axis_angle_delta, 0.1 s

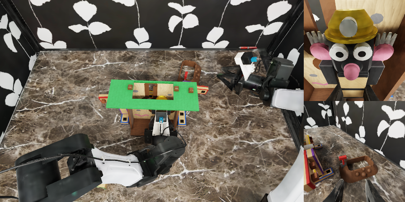R 487 -256 133, 57 79 -21, 81 -59 -1, 35. L 314 -21 103, 97 -5 -22, -5 -100 1, 31. Camera 1 5 712, 53 1 -85, 0 -100 -1

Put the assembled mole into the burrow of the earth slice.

right position: 0.0 0.0 0.0; rotation: -0.58 -0.81 0.07 0.1; gripper: 3.5
left position: -0.1 0.1 -0.6; rotation: 0.03 -0.99 0.15 3.6; gripper: 0.0
